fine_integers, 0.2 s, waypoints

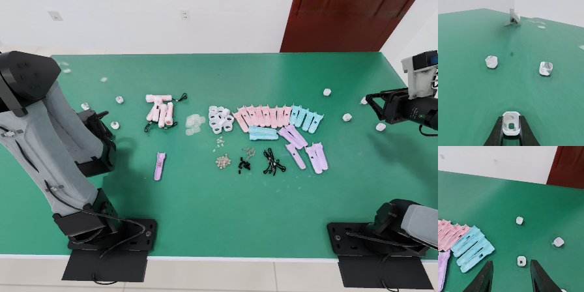R 324 -358 147, 85 26 -45, 29 -96 -1, 42. L 309 504 17, 59 74 -32, 78 -62 -2, 18. Camera -68 43 522, 53 3 -85, 2 -100 -2
32425,-35847,14730,-25165,-3679,-15510,4231,30939,50403,1700,-19862,-9405,-14200,1820

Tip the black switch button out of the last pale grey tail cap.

32394,-35811,14611,-25155,-3629,-15511,4338,30739,50399,1700,-19957,-9462,-14188,4310
